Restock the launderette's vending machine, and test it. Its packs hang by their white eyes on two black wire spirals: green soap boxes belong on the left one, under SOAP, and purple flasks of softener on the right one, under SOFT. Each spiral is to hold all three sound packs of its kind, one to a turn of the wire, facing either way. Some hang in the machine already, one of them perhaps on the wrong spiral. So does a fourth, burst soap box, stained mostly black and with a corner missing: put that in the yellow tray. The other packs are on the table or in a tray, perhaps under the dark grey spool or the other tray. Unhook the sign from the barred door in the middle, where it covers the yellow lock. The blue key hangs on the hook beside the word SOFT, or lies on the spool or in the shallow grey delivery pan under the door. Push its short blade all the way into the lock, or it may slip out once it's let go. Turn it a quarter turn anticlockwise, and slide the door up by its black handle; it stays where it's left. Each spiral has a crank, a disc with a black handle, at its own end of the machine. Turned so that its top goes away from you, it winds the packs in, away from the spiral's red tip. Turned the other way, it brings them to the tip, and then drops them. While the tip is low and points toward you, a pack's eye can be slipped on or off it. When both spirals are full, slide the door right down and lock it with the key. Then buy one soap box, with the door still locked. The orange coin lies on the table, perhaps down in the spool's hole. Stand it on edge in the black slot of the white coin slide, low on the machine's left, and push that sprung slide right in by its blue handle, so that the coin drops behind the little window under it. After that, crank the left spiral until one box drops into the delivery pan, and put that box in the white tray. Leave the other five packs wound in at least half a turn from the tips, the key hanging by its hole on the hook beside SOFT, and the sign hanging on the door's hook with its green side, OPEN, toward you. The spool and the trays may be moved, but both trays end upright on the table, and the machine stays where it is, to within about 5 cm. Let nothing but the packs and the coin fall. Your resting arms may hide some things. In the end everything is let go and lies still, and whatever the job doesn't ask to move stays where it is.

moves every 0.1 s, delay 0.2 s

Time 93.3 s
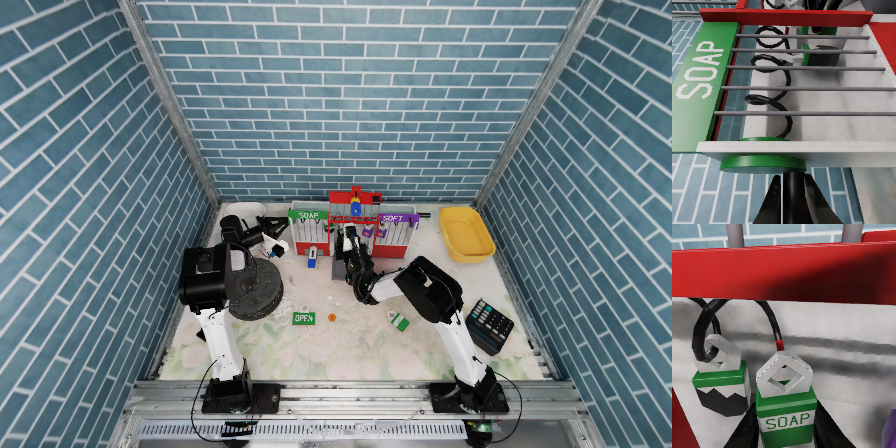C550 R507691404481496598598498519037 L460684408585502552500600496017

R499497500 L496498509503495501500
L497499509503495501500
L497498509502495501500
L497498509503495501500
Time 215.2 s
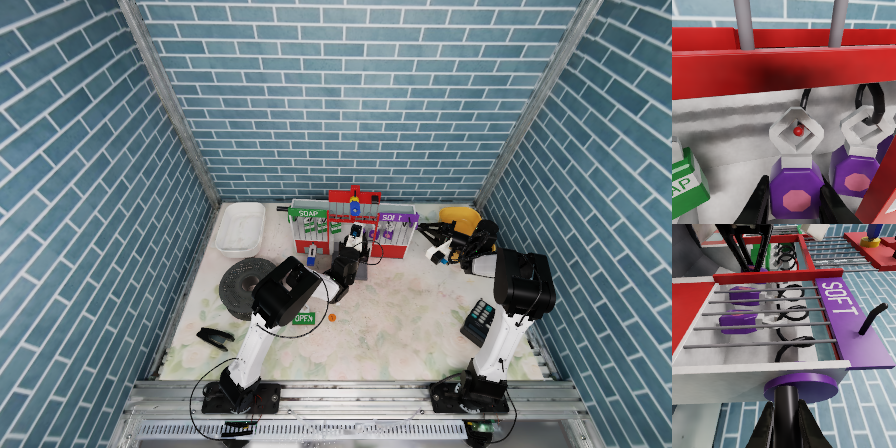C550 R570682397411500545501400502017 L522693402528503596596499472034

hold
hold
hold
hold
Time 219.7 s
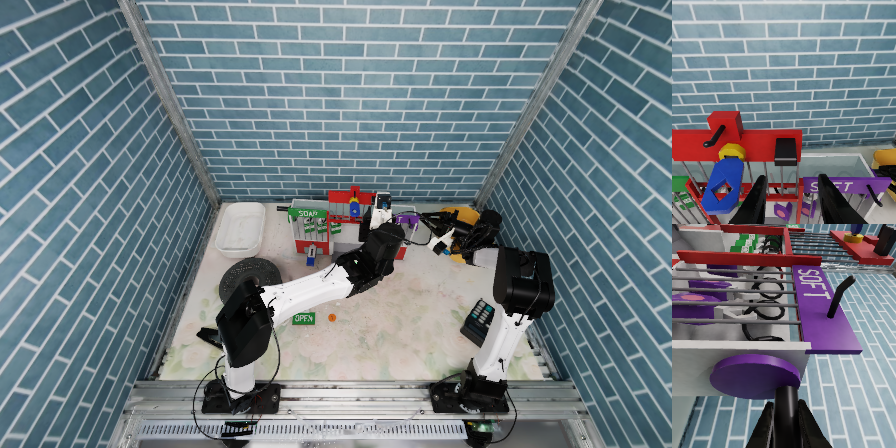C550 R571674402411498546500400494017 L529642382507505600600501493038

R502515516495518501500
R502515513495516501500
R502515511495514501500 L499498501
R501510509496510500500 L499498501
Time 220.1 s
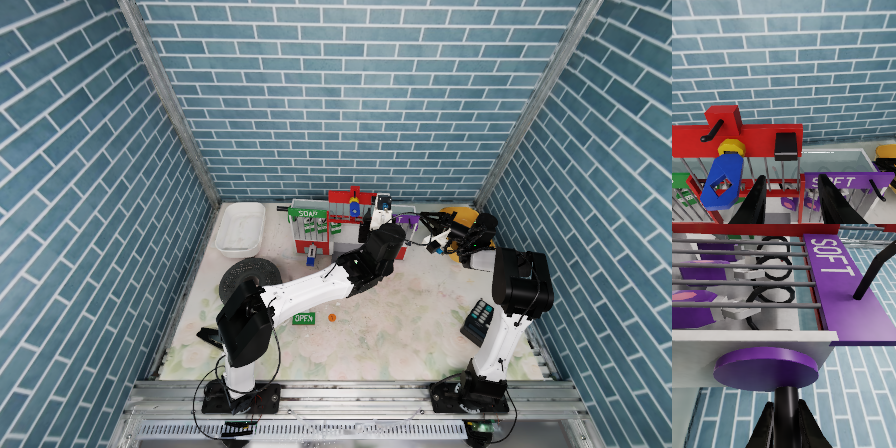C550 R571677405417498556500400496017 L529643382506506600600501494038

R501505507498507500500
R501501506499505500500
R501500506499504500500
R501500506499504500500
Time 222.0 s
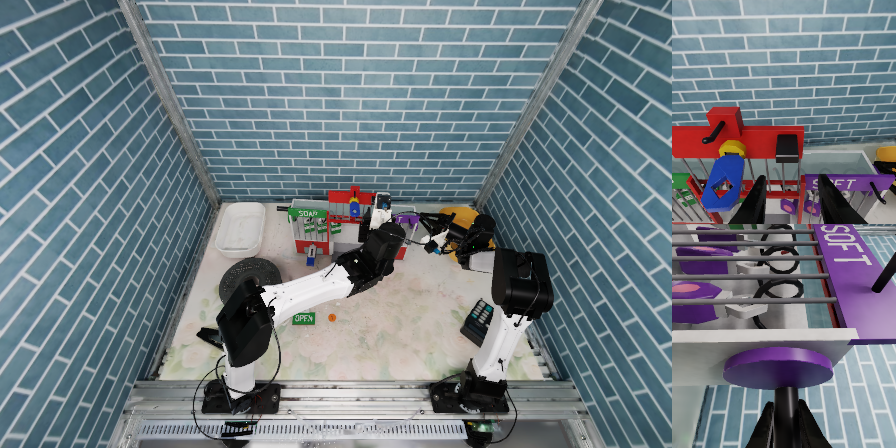C550 R571678406419499558500400499017 L529642382506506600600500494038

R501498505501503500500
R501498505501503500500
R501498505501503500500
R501498505501503500500
R501498505501503500500
R501498505501503500500
R501498505501503500500
R501498505501503500500
R501498505501503500500
R501498505501503500500
R501498505501503500500
R501498505501503500500
R501498505501503500500
R501498505501503500500
R501498505501503500500
R501498505501503500519 L500501507500501501500
R501498505501503500519 L500502514500503501500
R516499504501505500520 L500503520
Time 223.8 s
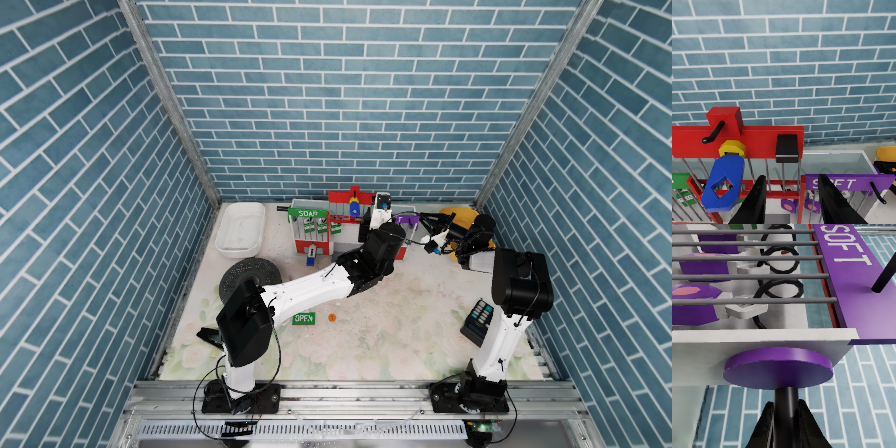C550 R571678407420499560499400498029 L528643383506506600600501494038

R532501501500507500509 L501501521
R531501499500505501505 L504499514501503500500
R539501499500506501500 L506496511501503500500
R540501498500506501500 L505496512
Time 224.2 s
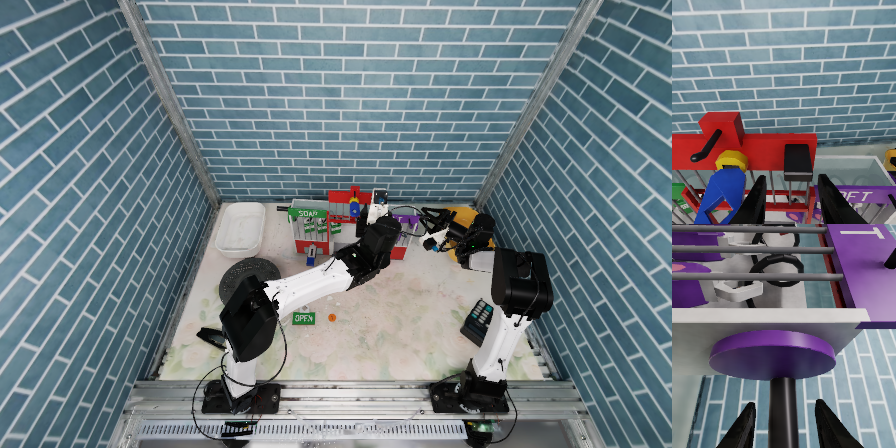C550 R576677409425499566499400497043 L527645389505507600600501495038

R532501497500504501500 L504495510
R520501496 L502497507
R507502495 L503499502
R503502485496501503500 L504498500
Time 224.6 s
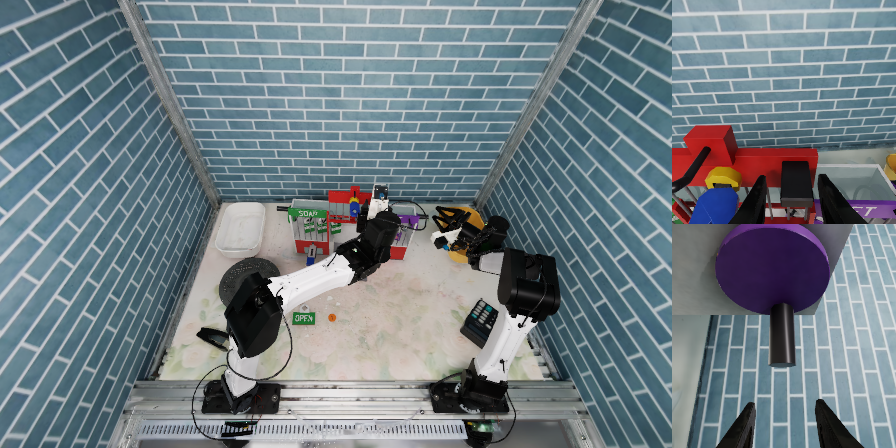C550 R586677410430499572498400497043 L527644392505507600600501495038

R503502476493505506500 L504498500
R502504461488508510500 L504498500
R500504454485510512500 L503498500
R501504462487508511500 L502499500
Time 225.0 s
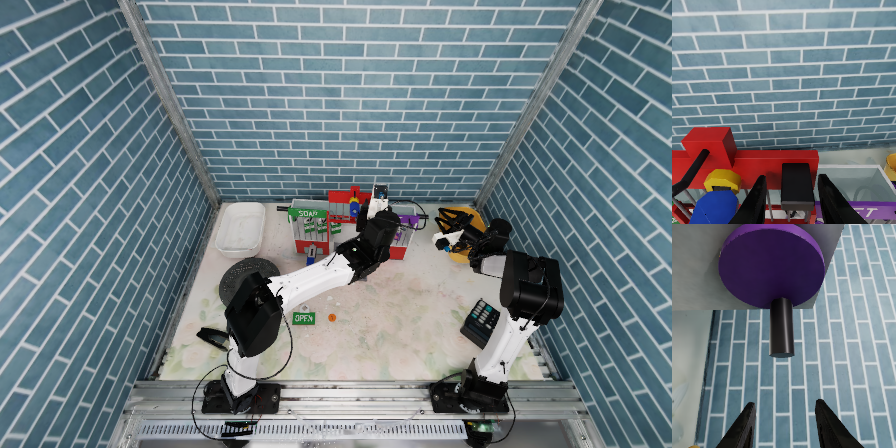C550 R586677405434500575501400502043 L528644392506507600600501494038

R501506465487508511500 L501499500501500500462
R502511468486507512500 L500499500501500500462
R500516467485506512500 L501499500501501499481
R500514471486504511500 L501499500501501499481
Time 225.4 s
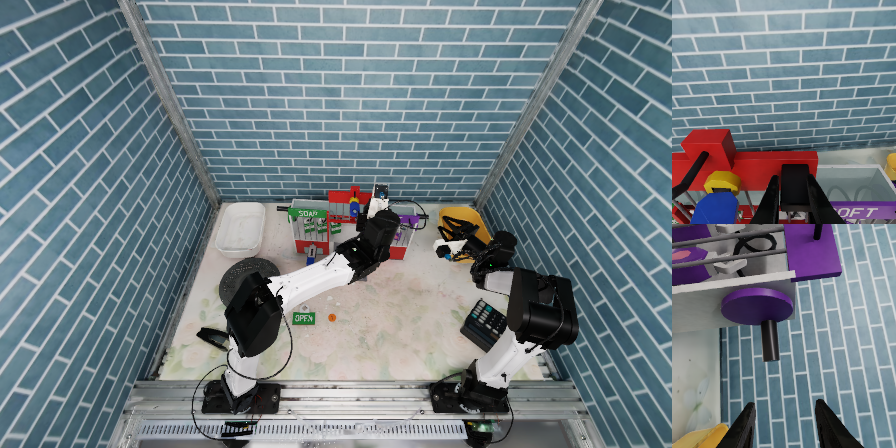C550 R586675394443502582510401510043 L528644392506507600600502494020

R499511476489503509500 L502499500501501499481
R498512479490501508500
R498513481491500508500
R497513483491500507500
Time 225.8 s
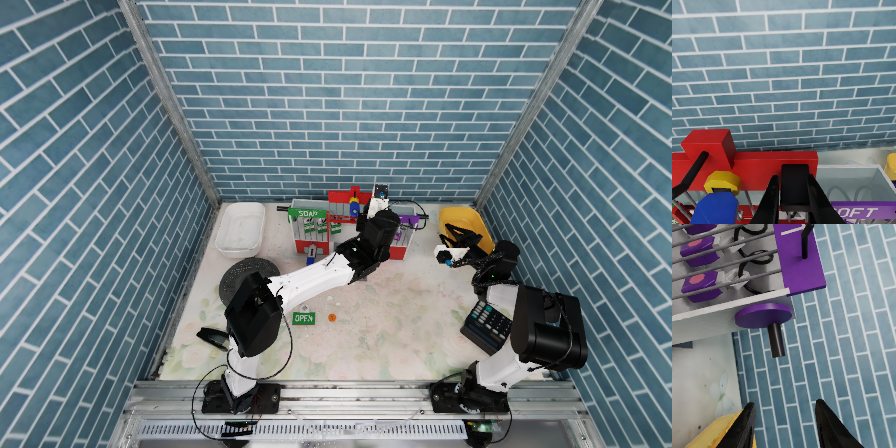C550 R586674387447504585516403515043 L528644392506507600600502494020

R497513483492499507500
R497511483493499506500
R497511483493499506500
R496512485493499506500
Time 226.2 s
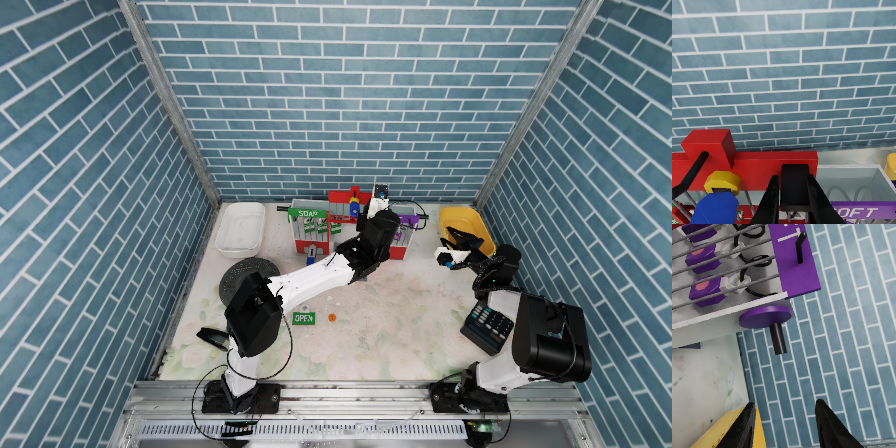C550 R586674384450505586520404517043 L528644392506507600600502494020

R497512488494498505500
R498514491494498505500
R498515492494497505500
R497514492494497505500
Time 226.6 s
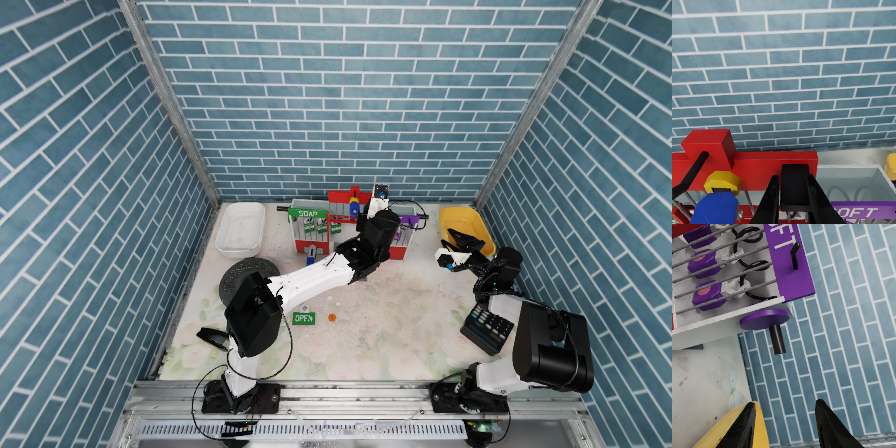C550 R586674383451506587521404518043 L528644392506507600600502494020

R497514492495497504500
R497512493496497503500
R497507495497497502500
R499503498
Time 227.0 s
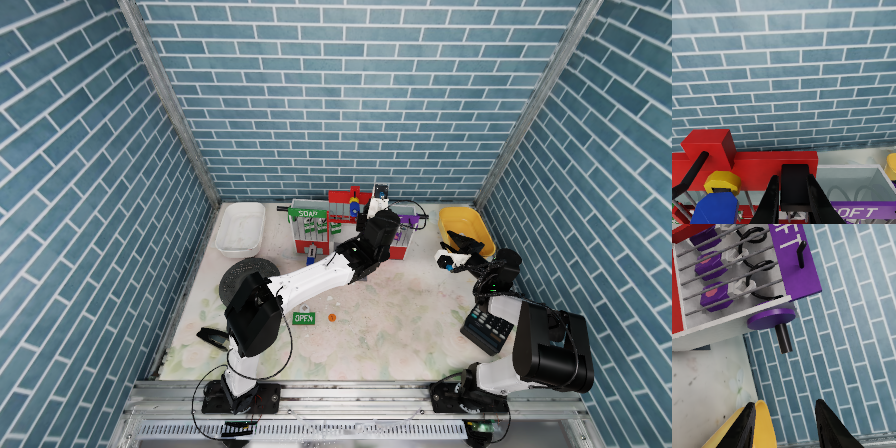C550 R585676381450507586524405522043 L528644392506507600600502494020

R499502499
hold
hold
R501502501
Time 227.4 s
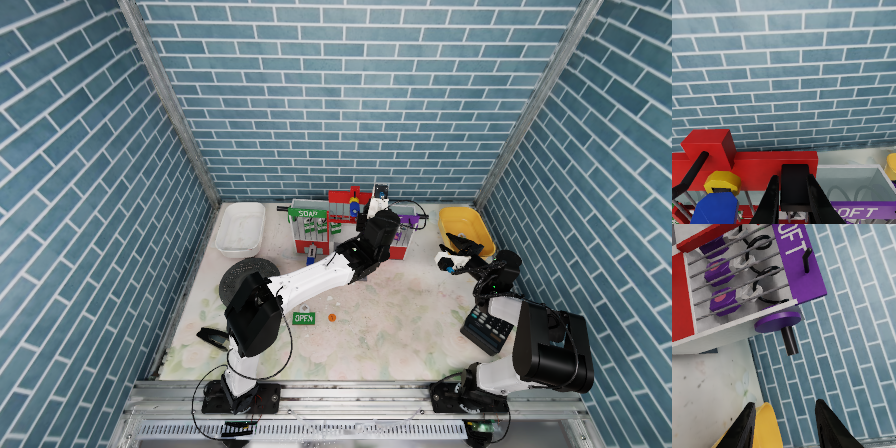C550 R584677380448508585524406523043 L528644392506507600600502494020

R501502501
hold
hold
hold
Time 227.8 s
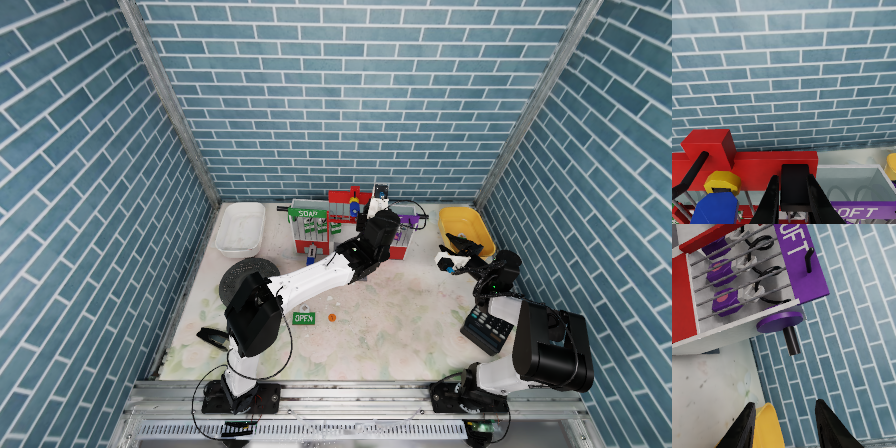C550 R585677380448508585525406524043 L528644392506507600600502494020

hold
L502508500502501498490
L502517501503501497490
L502531501503501497490
L502542501502500496490
L502548501501500497490
L502551501501500497490
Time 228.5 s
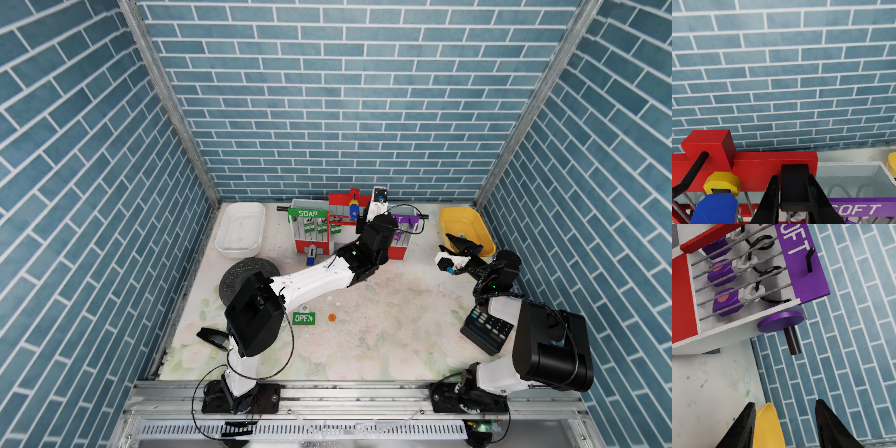C550 R585677380448508585525406524043 L528651392507505600600502493020

L502551501501500497490
L502550500500500497490
L502545500
L502541499
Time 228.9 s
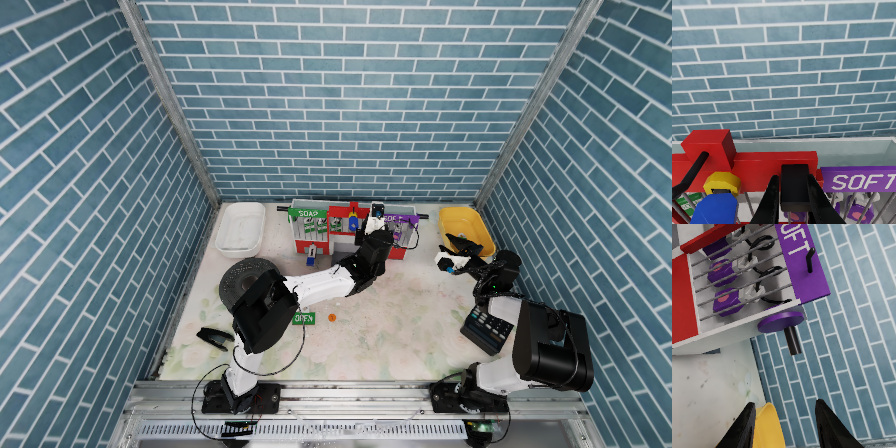C550 R585677380448508585525406524043 L528663392506505600600502493020

L501531499
L501528499
L501526498
L501526498
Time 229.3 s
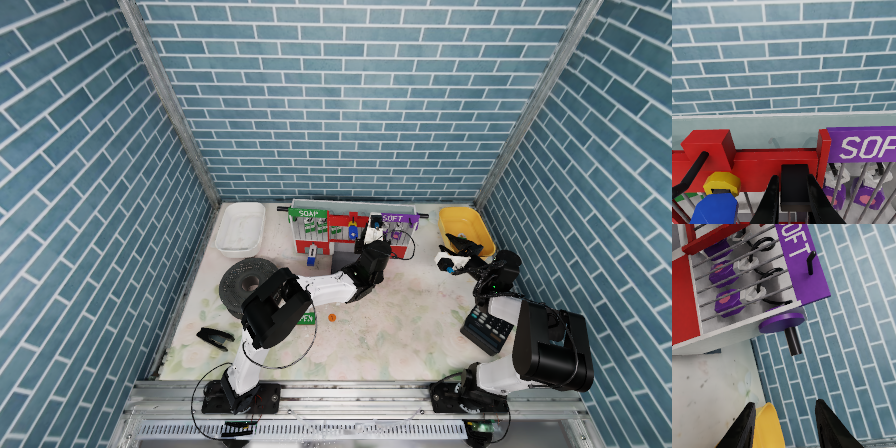C550 R585677380448508585524406524043 L528672392506504600600502494020

L501524498499501498490
L501522498
L501523498497501500490
L500516498497501501490
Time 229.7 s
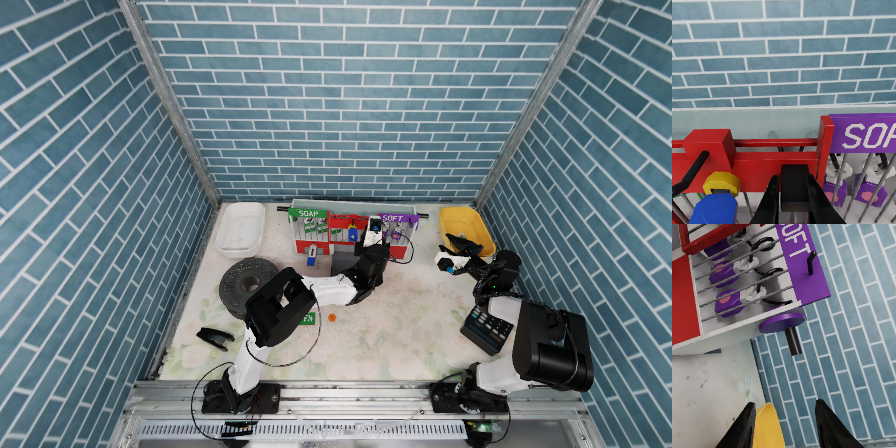C550 R585677380448508585524406524043 L528674392506503600600501494020

L501508498497501501490
L501508498497501501490
L501509498497501501490
L500509498497501501490
L501509498497501501490
L500509498497501501490
L501509498497501501490
L501509498497501501490
L500509498497501501490
L501509498497501501519
L501509498497501501519
L501509498497501501516
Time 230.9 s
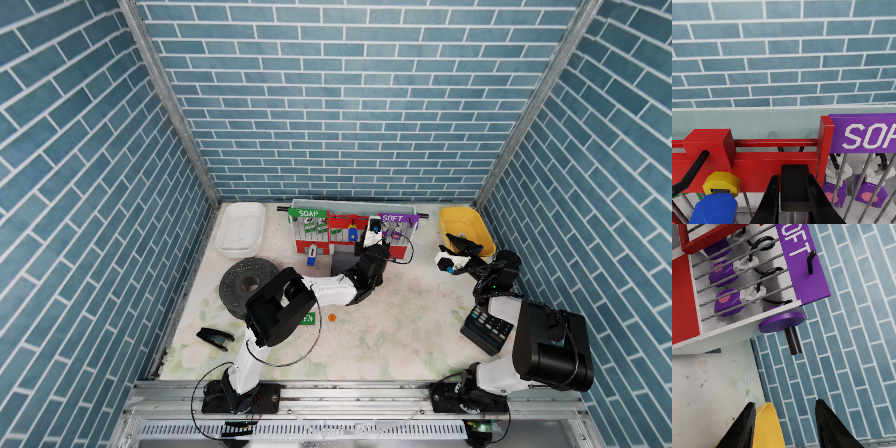C550 R585677381448508585524406524043 L528674392506503600600501494021

L499507498
L499505498
L499503498
L499502499
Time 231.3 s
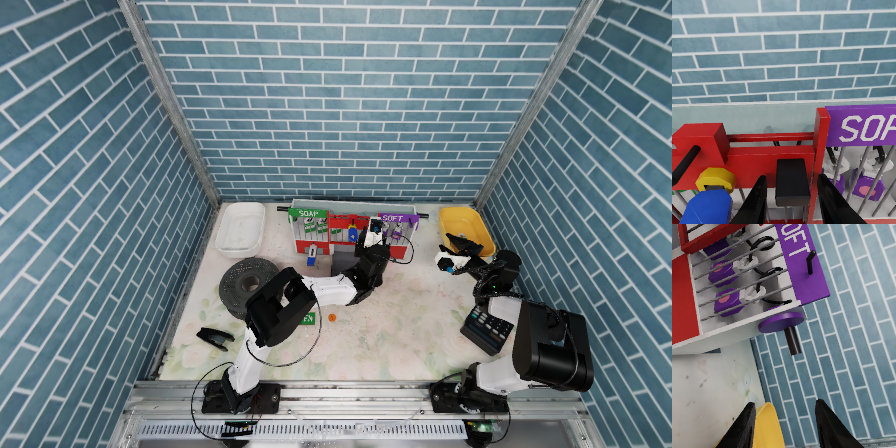C550 R585677381448508585524406524043 L529675392508505600600501492037

L499502499
L498502499
L499501499
L496498485499498500500
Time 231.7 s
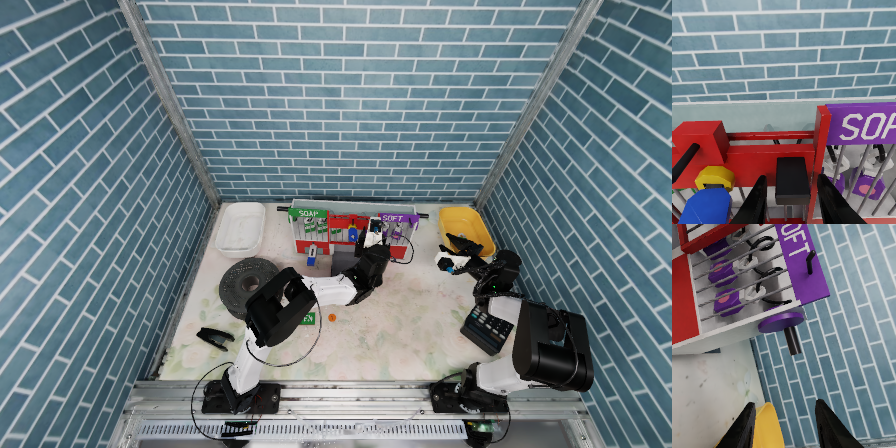C550 R585677381448508585524406524043 L529676392508505600600501492037

L494494471500497500500
R496497500502503503500 L490493459499497502500
R493494501503505505500 L492483452499498501500
R491493501504508508500 L490476453500498499500
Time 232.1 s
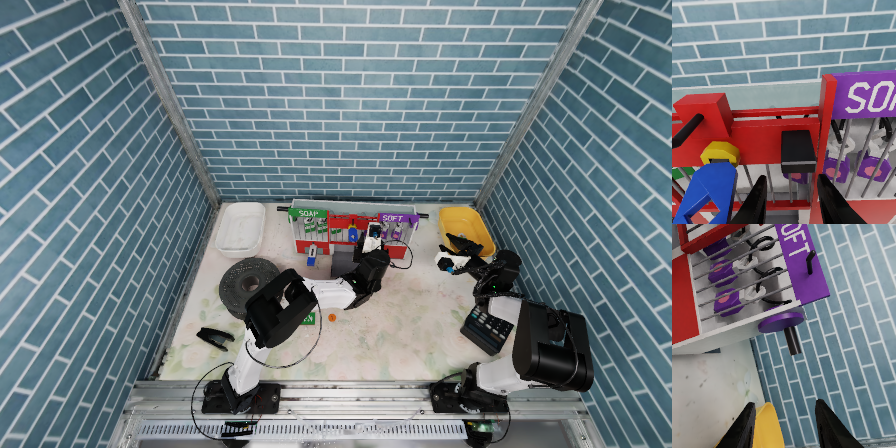C550 R585677381449508586525406523043 L527682386507510599600506492037

R491497498502506507500 L489477469500497498500
R484500496500508512500 L479490474494497499500
R478500494500509517500 L472502476487497500500
R475501493500508518500 L469506477485497501500
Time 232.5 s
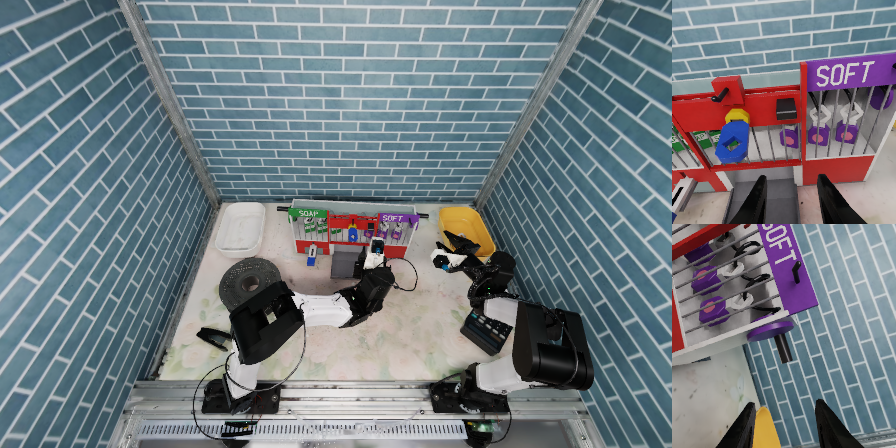C550 R582675382453502588531407519043 L527678372510512599599506490037

R475499493500510521500 L467509478482498499500
R476497494500513523500 L464516479478499499500
R483496494500511519500 L471517483481500500500
R482497493500512521500 L470519482479500499540
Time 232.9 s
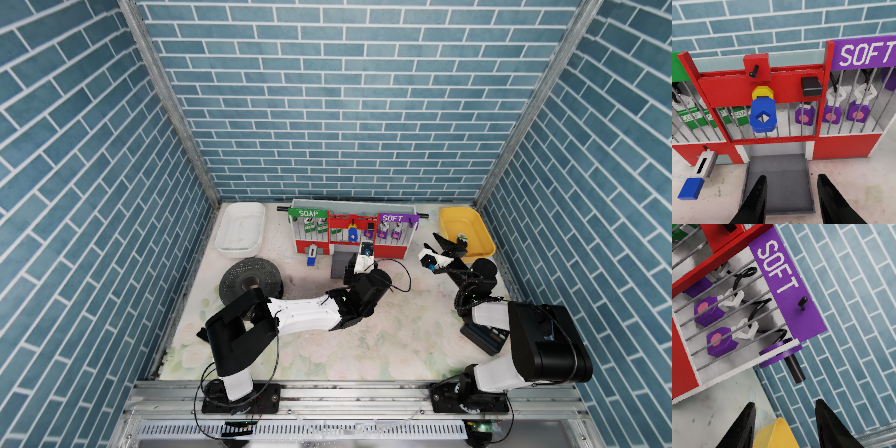C550 R570676380457497590547414519043 L518680366508528596599504490037

R482496494500514524500 L466521481477500498540
R470500491499514527500 L461523478473500497536
R468499490499514529500 L460521476472501496515
R488495493501514522500 L473515482479501497508
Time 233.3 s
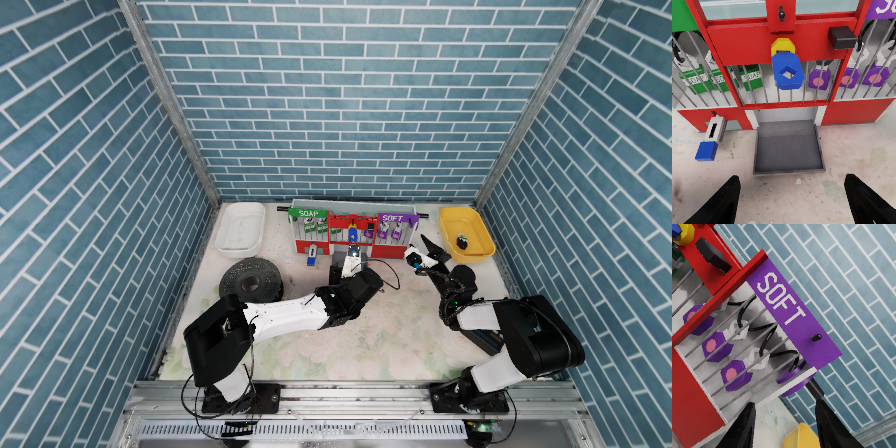C550 R557677379464493593563424518043 L509686361509547588599501490084

R491492495502515523500 L473518480478501498500
R487489495502515524500 L471520478477501498500
R486489495503511521500 L474514482482500498500
R480488494503510522500 L471513480481500498500
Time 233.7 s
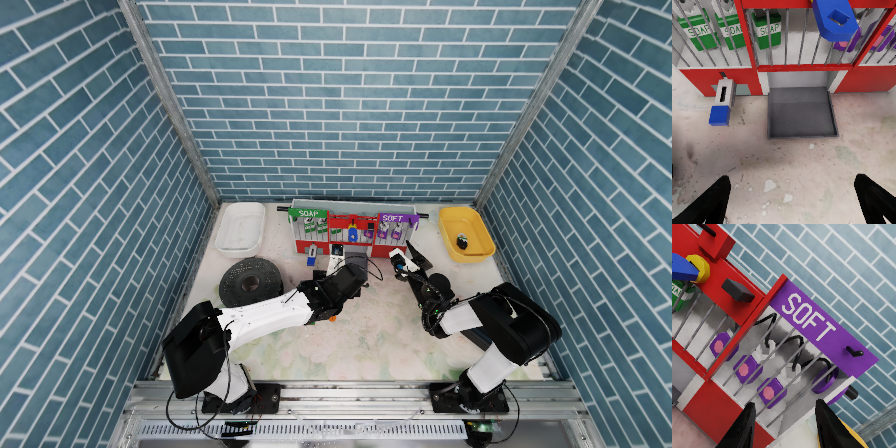C550 R546680377476491597578439514043 L499691356510567574599495490091

R481489496502513524500 L471514478479501498500
R485491496502511520500 L475512482482501499500
R479493494501510521500 L472513480480501499500
R480495494501511523500 L472515477478503498500
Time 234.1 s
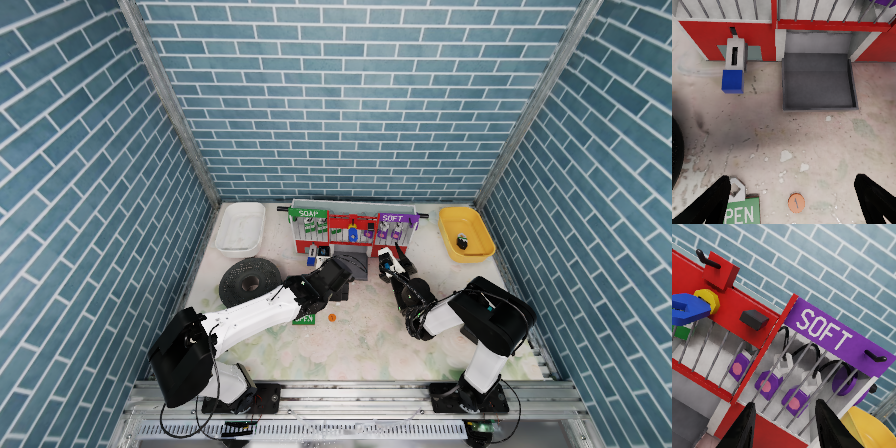C550 R536679376483488598587451509043 L492695352511578562599492493091

R485495496501510520500 L475512481483502499500
R478497493500509521500 L473512478481503499500
R478498493500510522500 L473514476480504499500
R483498495500509519500 L476510480483504499500
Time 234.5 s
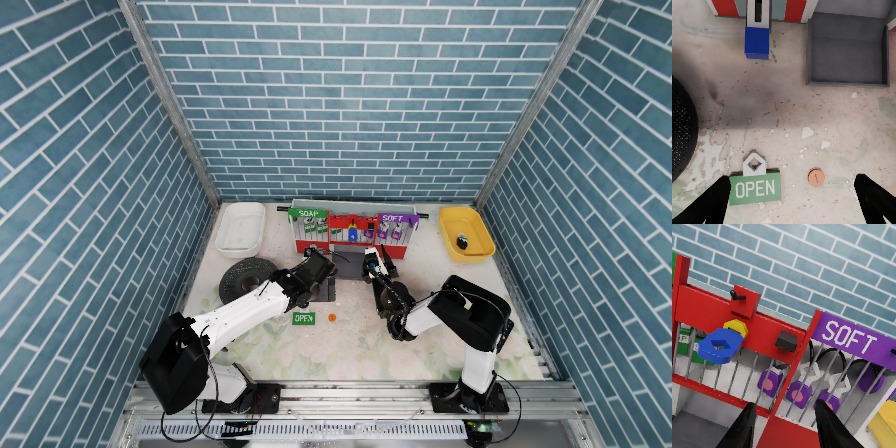C550 R529678375492486599594466502043 L484699348512587547599489496091

R480501493499507517500 L477510480484504500500
R485501494499506515500 L481508480485505500500
R483502496499506514500 L480508482486504500500
R483505495498504511500 L481507484487504500500
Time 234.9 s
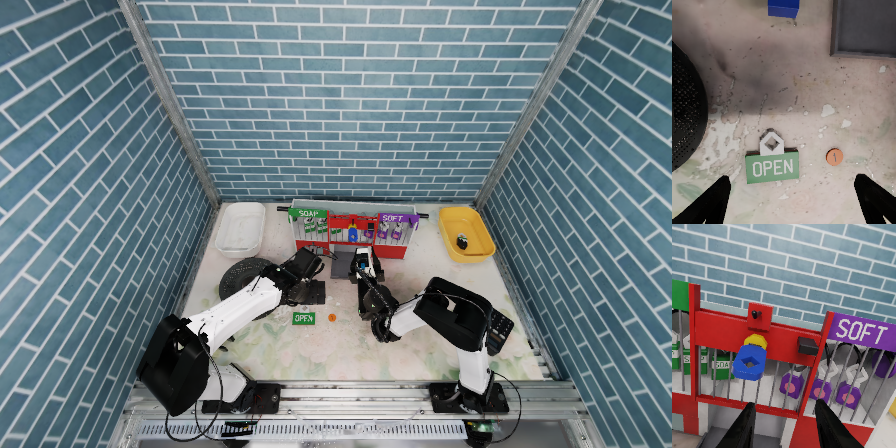C550 R521677374503485599598483495043 L477703344513594533599487498091

R489506495498503507500 L488505486490504500500
R493505500498502505500 L489505488491504501500
R494504503499501504500 L490506490492503501500
R493504505499500503500 L488506492493502501500
